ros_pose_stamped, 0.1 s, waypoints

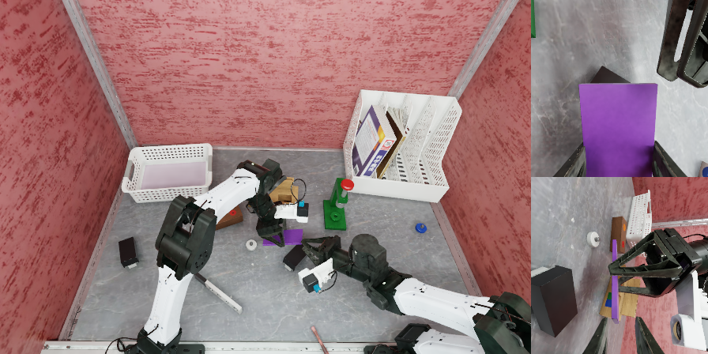R 258 -61 128, 56 75 -35, 29 22 93, 28. L 305 5 97, -30 -47 -83, -95 16 25, 55. Camera -128 71 884, 64 -2 -77, 0 -100 2
right_pose: {position: {x: 0.2575, y: -0.0607, z: 0.1283}, orientation: {x: 0.301, y: 0.765, z: 0.549, w: 0.153}}
right_gripper: {position: 0.0278}
left_pose: {position: {x: 0.3051, y: 0.0054, z: 0.0965}, orientation: {x: 0.645, y: -0.707, z: 0.076, w: 0.279}}
left_gripper: {position: 0.0552}

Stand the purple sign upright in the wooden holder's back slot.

right_pose: {position: {x: 0.2564, y: -0.0613, z: 0.1231}, orientation: {x: 0.302, y: 0.770, z: 0.542, w: 0.151}}
right_gripper: {position: 0.0281}
left_pose: {position: {x: 0.3013, y: 0.0043, z: 0.0959}, orientation: {x: 0.639, y: -0.709, z: 0.072, w: 0.288}}
left_gripper: {position: 0.0147}
